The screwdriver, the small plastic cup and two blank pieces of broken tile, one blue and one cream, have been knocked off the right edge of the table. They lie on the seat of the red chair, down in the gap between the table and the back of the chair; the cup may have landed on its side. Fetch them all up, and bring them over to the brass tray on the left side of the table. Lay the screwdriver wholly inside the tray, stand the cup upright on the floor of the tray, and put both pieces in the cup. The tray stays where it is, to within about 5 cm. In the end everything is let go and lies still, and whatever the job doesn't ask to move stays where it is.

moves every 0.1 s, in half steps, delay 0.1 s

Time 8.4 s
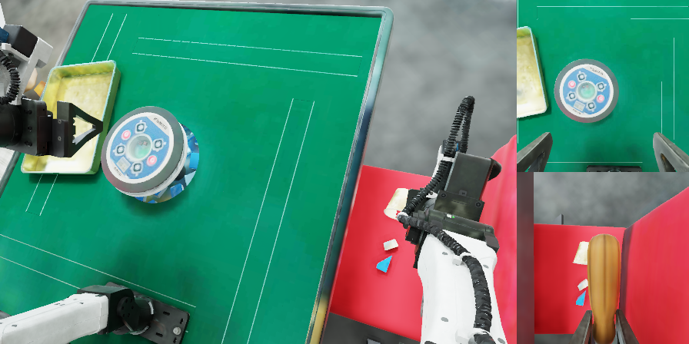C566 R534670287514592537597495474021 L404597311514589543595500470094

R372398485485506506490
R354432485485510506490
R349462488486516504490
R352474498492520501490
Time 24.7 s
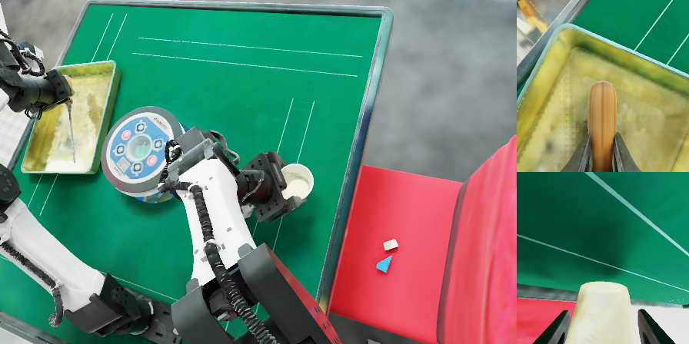C566 R475661297550584520466497594060 L333659369481585548594502534021

R504504485495494493500 L502470524512504498500
R504504485495494491500 L501472522510504500500
R504502485495494491500 L500480516508502501500
R502502486495494493500 L501488508
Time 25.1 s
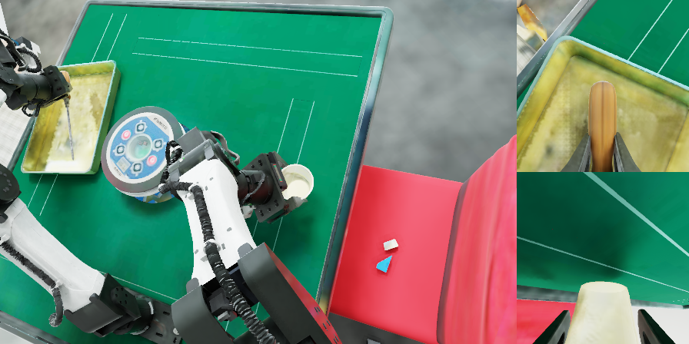C566 R475661297550584520466497594060 L334656371482584551595500533021

R502502486493494493500 L501492506
R502502486493494493500 L501492506
R502502486493494493500 L501492504
R502502486493494493500 L501492504
R502502486493494493500 L501492504
R502502486495494493500 L501492504
R504502485495496493500 L501492504
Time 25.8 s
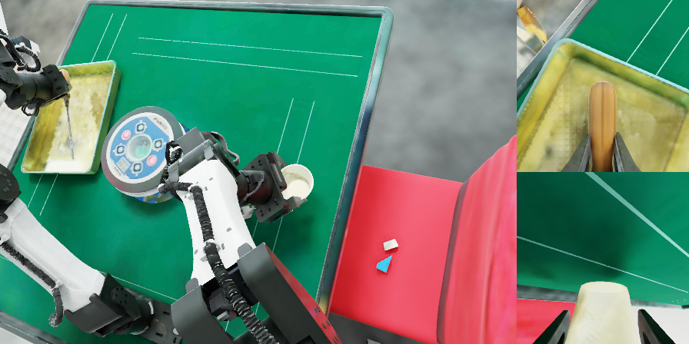C566 R475661297550584521465498594060 L334656372482584552595500532021

R506502487495498495500 L501492504
R507500491495498495500 L501494504
R507500491495500495500 L500494502
R507500491495500495500 L500496502
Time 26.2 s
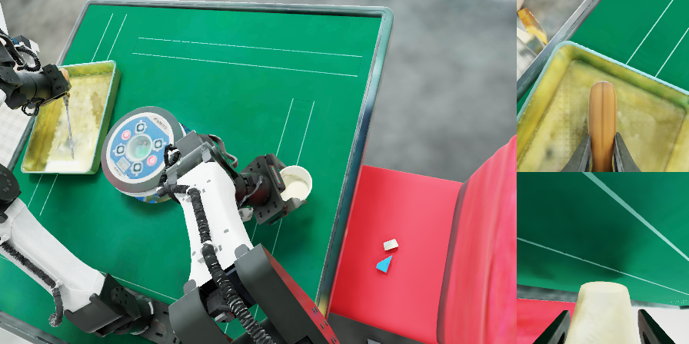C566 R475662296551584521464499593060 L334656372482583553595500532021

R507498491 L502496502
R507496491 L500496502
R507494491 L502496500
R507494491 L502496500
R507494491 L502496500
R507498491 L507510493
R507500491 L512524486500498500500
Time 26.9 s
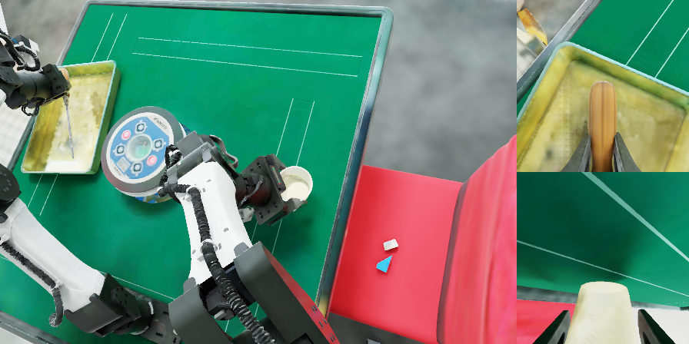C566 R475662296551583520464499593060 L333655372482583553595500532021

R505502491 L507540491
R505504491 L500542500
R505506491 L490532516
R505506491 L487544520
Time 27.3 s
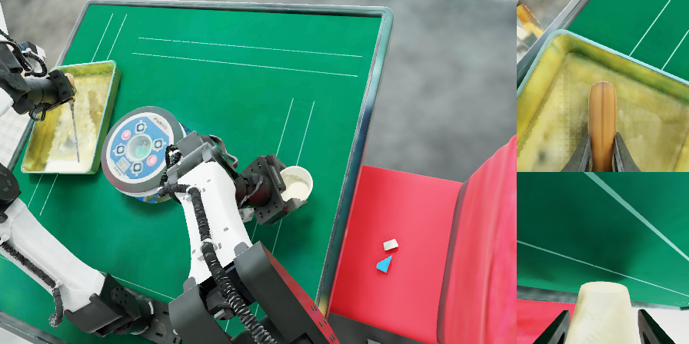C566 R475662296551583520464499593060 L334660372482583553595500532021

R505506491 L492548511
R505504491 L493536507
R505504491 L495516505
R505504493 L495508505
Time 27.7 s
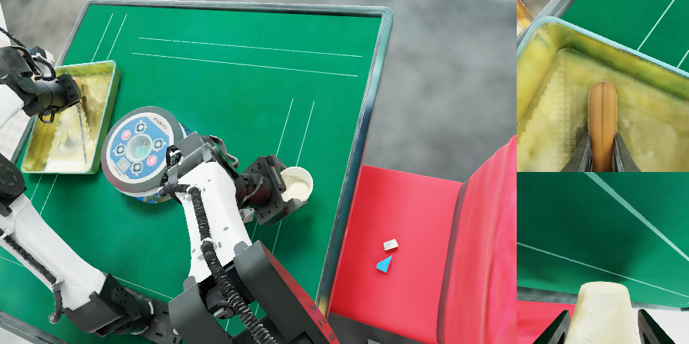C566 R475663296552583520464500593060 L333666373482583552595500532021

R505504493498500498531 L496510503502498500525
R503502493500500498531 L498512500500498500525
R503502495500500498518 L499516496498498498516
L501518492
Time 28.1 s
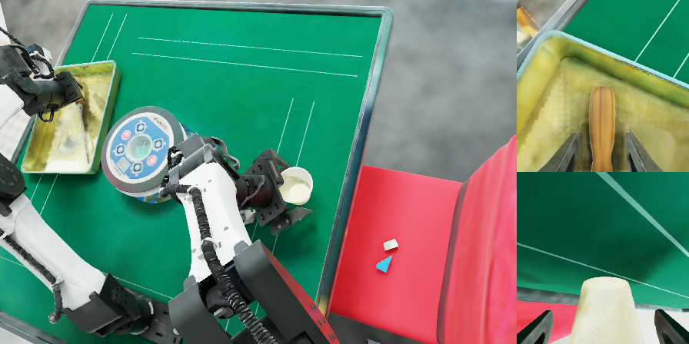C566 R475663295552583519464501593090 L332665374481582555595500532045

L501520492495498497500
L501520492495498497500
R496476503 L503498491495498497500
R493452505 L503478491495498497500
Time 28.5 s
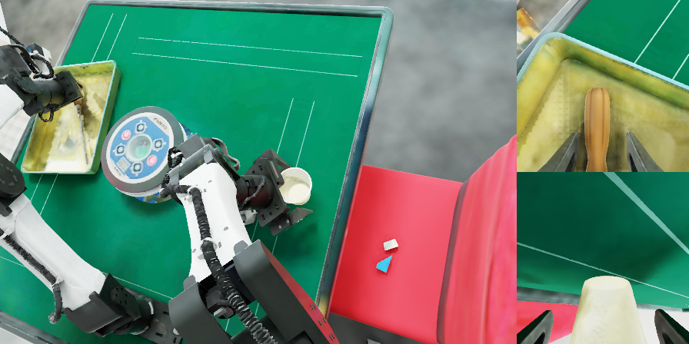C566 R476663295553583520464501593091 L332665375481581555595500532045

R497406505502504502500 L500434490493498497500
R501364504505510503500 L502394488493498497500
R528378486513542506500 L515374463493498495500
R555402465520574509500 L528370433491498495500
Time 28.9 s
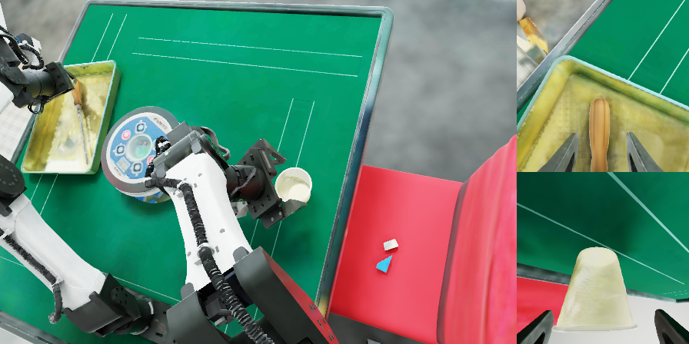C566 R474653298553583520465500594091 L331656377480580556595501532045

R572434453526600510500 L536394418489498494500
R580450456530614514500 L533418422489498496500
R573458463537622517495 L527466437487498494500
R565466462539622518495 L521508448483498492500
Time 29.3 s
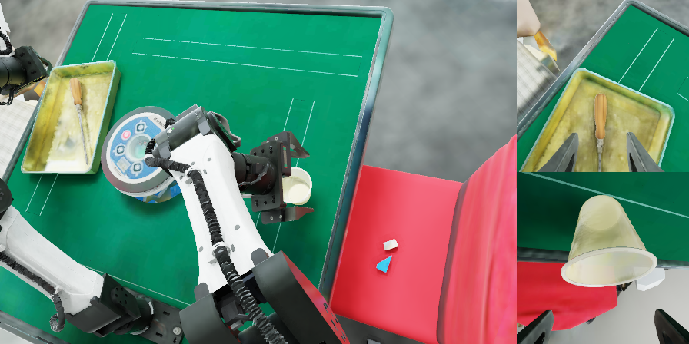C566 R484647294557582506506489599090 L334636372479578559595501532045

R557470463541622520490 L516526457482498491500
R555472463541624520490 L514522461485498492500
R553470464543624520490 L513516464487498494500
R553468462543624520490 L513516466487498494500
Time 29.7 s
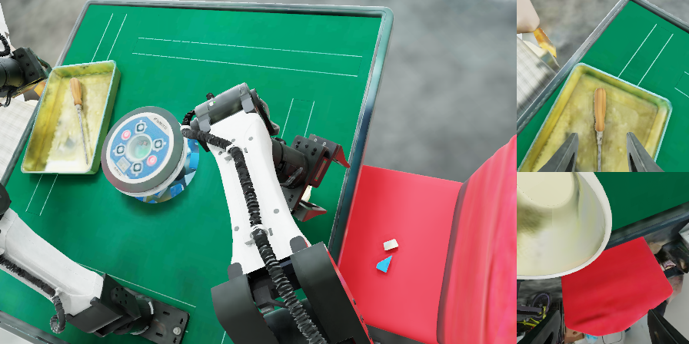C566 R494647290551585489558475577076 L334637370480579558595501532045

R551470460541624518490 L513514468487498494500
R549472460539624518490 L511510468489498494500
R545478465539624518490 L511510468489498494500
R544482467541624518490 L512510470489498494500
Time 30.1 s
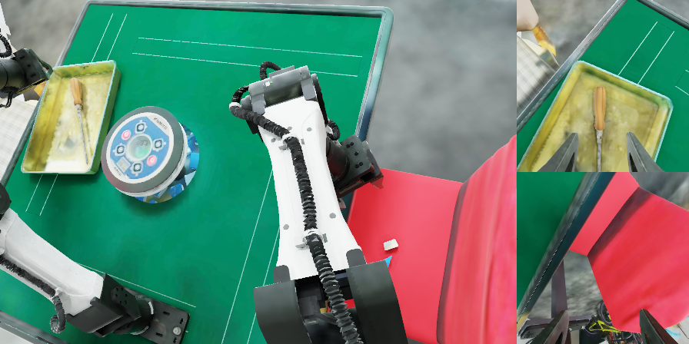C566 R504646286537590479591469527061 L335637370480580557595501532045

R541488476545624518490 L512510470489498494500
R541494488549622517490 L512510470489498494500
R540508496551622517490 L512508470489498496500
R539520504553622516491 L512510470489498496500
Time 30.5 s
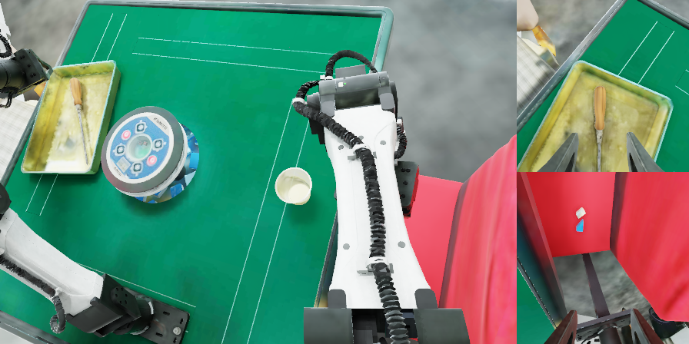C566 R514647278520595475591472469046 L335637370480580557595500532045

R532558511551614515495 L510508472491498495500
R527588520550606513500 L508502474491498495500
R511618533544576510500 L509500476493498497500
R501632548539548506500 L509498478493498497500
